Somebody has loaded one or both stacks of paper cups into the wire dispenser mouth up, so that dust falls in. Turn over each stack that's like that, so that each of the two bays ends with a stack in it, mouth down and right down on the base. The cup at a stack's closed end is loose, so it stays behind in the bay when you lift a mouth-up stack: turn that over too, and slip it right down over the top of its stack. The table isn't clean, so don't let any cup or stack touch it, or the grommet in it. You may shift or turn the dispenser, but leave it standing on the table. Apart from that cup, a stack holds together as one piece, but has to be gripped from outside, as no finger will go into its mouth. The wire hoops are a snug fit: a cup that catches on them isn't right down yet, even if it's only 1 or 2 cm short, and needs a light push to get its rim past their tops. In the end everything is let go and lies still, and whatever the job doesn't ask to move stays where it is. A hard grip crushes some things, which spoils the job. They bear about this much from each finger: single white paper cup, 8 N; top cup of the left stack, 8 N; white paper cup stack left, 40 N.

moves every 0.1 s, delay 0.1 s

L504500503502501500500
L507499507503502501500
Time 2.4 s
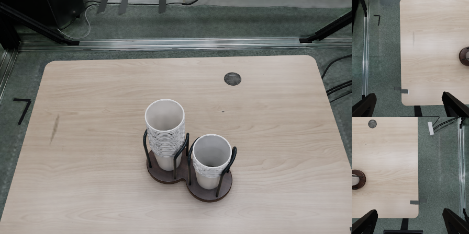C555 R588606320501589546600498501092 L413605323501587549600500498092

L519502509504506500500
L529504510505509500500
L543508512506512500500
L553507513508514499500
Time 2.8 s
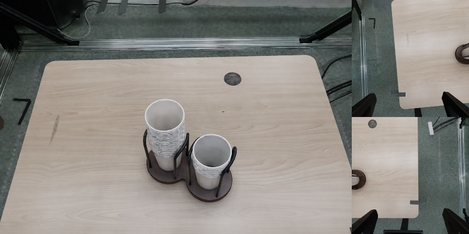C555 R588606320501589546600498501092 L420607325506587549599500489092

L561506516510516498500
L564506518511516497500
L567507520511517496500
L569506520511518495500
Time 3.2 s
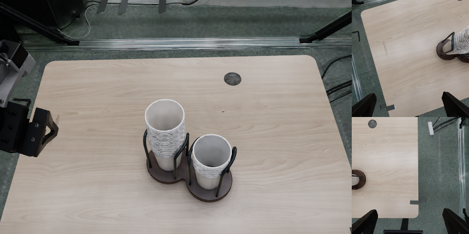C555 R588606320501589546600498501092 L442613327519585549594499466092

L571506521511518493500
L573508523510519492500
L572511523508519493500
L571510522508519493500
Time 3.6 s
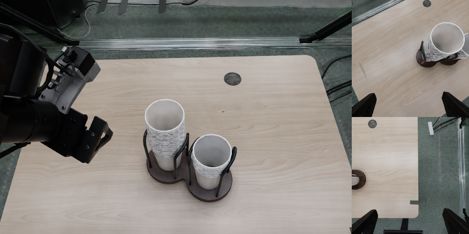C555 R588606320501589546600498501092 L464617330533580549584499446092

L563507519508517493500
L555505516508516494500
L541502512507513495500
L531500509506510496500
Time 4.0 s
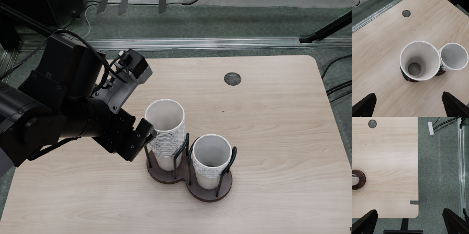C555 R588606320501589546600498501092 L482622334544577547574498433092

L518499505503506498500
L509500501501504499500
L506500500501503499500
L506498500501503499500
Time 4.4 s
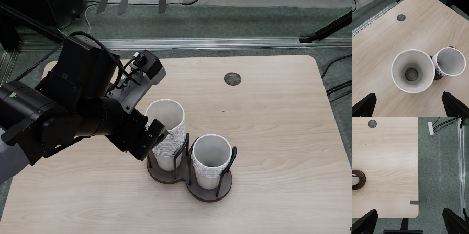C555 R588606320501589546600498501092 L485623335546576546571499430092

L506498500501503499500
L506498500501503499500
L506498500
L506498500
L505498500
L505498500
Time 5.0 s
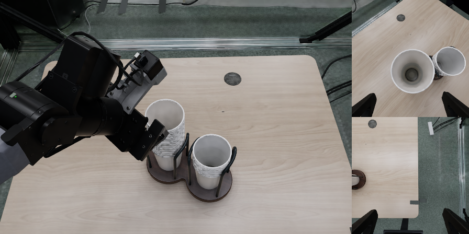C555 R588606320501589546600498501092 L486623335546576546571500429092

L504498500
L503498501
L501499501
hold
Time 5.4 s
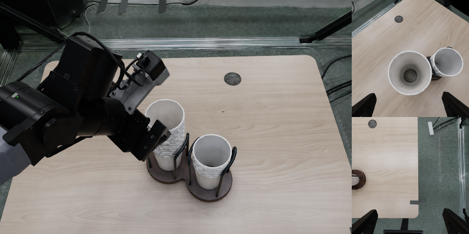C555 R588606320501589546600498501092 L487623334548575545569499428092

hold
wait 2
L501501503501499499500
L503503506502499499500
L504512507
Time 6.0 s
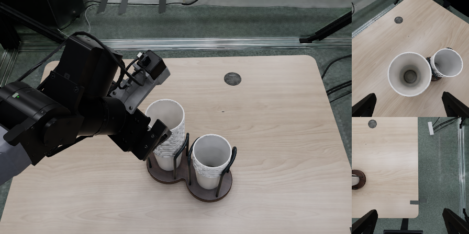C555 R588606320501589546600498501092 L487622335548574546569500428092

L504522507
L507530508
L509530511
L512521514
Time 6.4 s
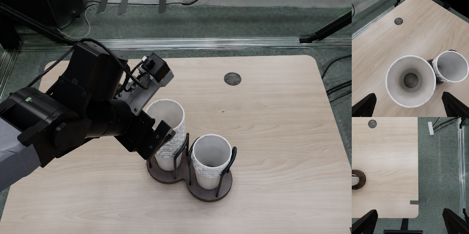C555 R588606320501589546600498501092 L489627337549574547569500428092

L513514515
L510509511500498501500
L508504508499498501500
L505497507
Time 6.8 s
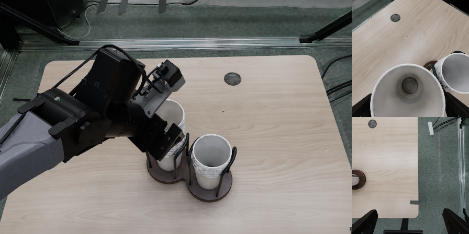C555 R588606320501589546600498501092 L493634340549575544568499426092

L502494506501497500500
L499496503500497500500
L499498502500497500500
L498498502500497500500
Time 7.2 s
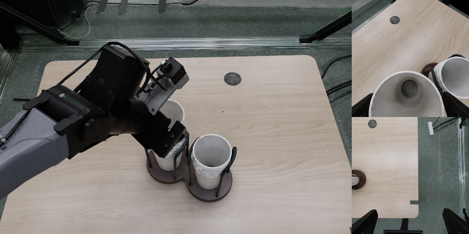C555 R588606320501589546600498501092 L495633341549575544567499426092

L498498502500497500500
L498498502500497500495
L499498502500497500495
L499499501500498501491
L499501500500499501491
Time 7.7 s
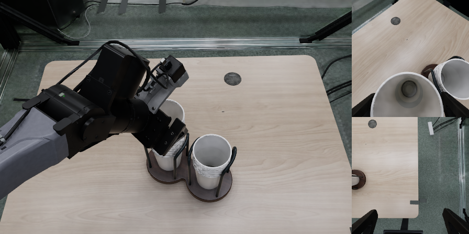C555 R588606320501589546600498501092 L495632341549574545569499427086

L498502500499499501491
L498503499499500501491
L499503499499500501491
L499502499499500501491
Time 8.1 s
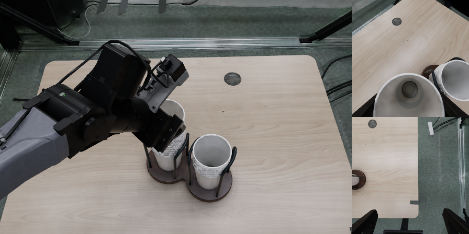C555 R588606320501589546600498501092 L495632342549574546569499428073

L499502499499500501491
L499502499499500501493
L499502498499500501495
L499502498499500501495
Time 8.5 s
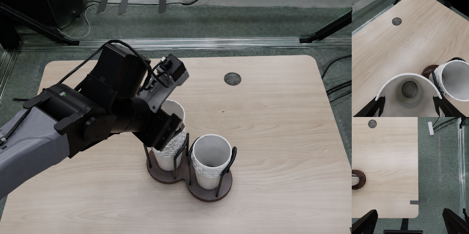C555 R588606320501589546600498501092 L495632342548574546569499428068

L499502498499500500495
L499502499499500500506
L499502499
L499502499
L499502499
L499502499
L499502499
L499502499
L499502499
L499502499
L498502499
L499502499
L499502499
L499502499
L499501499
L499501499
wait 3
L501500501501500500500
L503498503503499499500
L502497500500500500500
L502496496498500501500
L502482496
L503468496
L504452499
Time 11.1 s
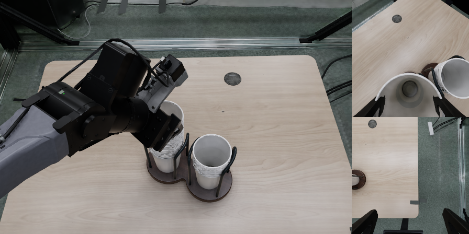C555 R588606320501589546600498501092 L494631341547577544570498429068

L506440502502501498500
R496500500500500502500 L505436503503501498500
R492499501501500505500 L504438501503501498500
R482496505503500511500 L502445500
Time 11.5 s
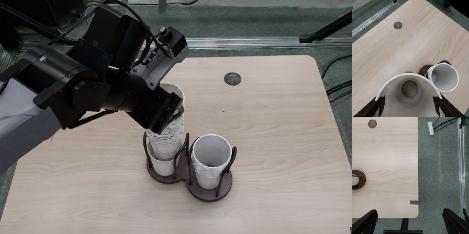C555 R588606320501589546600498501092 L495615341547577544570498429068

R471494508505501518500 L500450500
R453491510505503528500 L499462499498498496500
R439490510506504537500 L498471497495496492500
R426488509506505545500 L494480499489490481500
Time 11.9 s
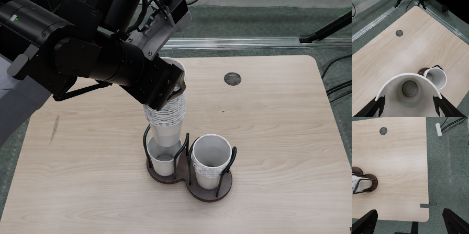C555 R581605323489586549599513499092 L495602341547577544571497430068

R420484507506507550500 L492480505486484470500
R416477508508507553500 L486480506481478457500
R416472509508508555500 L484475502480475448500
R419470514509510555500 L484462499485474439500
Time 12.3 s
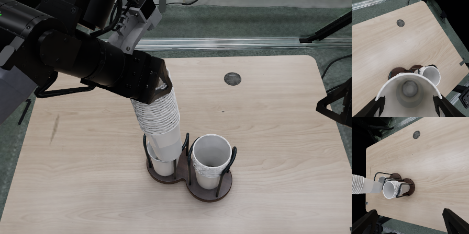C555 R559607324458573554585553494092 L487606343552577537582468452068

R423466519510512555500 L490454497489475433500
R426461521511512555500 L493449501496476430500
R430455521512513556500 L492444505502476429500
R442451520513513551500 L490439510509477434500
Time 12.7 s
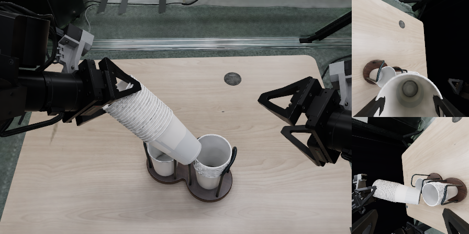C555 R534609327435546560551585490092 L476611341570556544564423497068

R455448519513514546500 L486433513515476438500
R472451517512512537500 L487434509517482448500
R481462514508509528500 L490436504518487457500
R493473510506507518500 L493436503519492470500
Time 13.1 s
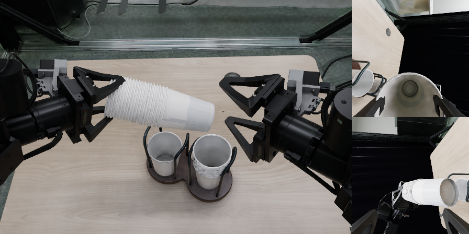C555 R517604330428517567517598493092 L472612343575528560522404517068

R499478506505505512500 L496434503521496481500
R502484504505504507500 L497438501521498488500
R502489502504503505500 L497447498519499493500
R501493501503502504500 L497454497518499495500
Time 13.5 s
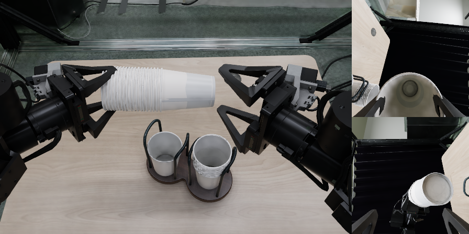C555 R516599332429508570507600496092 L471607345575514564505401516068

R501495501502502503500 L497457497517500496500
R500495500502501502500 L498461497516500497500
R500495500 L499469499513500498500
R500497500 L500478500510500499500
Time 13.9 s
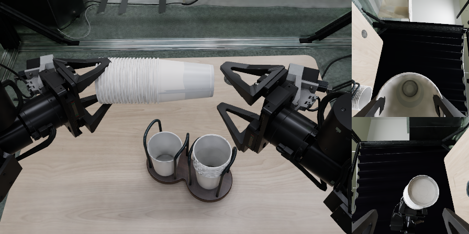C555 R516598332430505572504600497092 L470601344575506566501400508068

L501484501507500499500
L501489501505500499500
L501492500
L501495500
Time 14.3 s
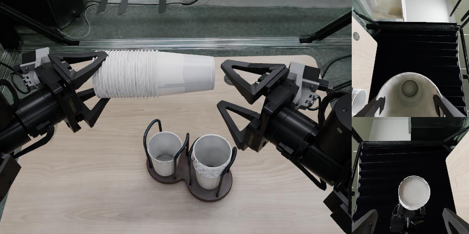C555 R516598332431504572504600498092 L470597344575501566500400502068

L501498500
hold
hold
hold
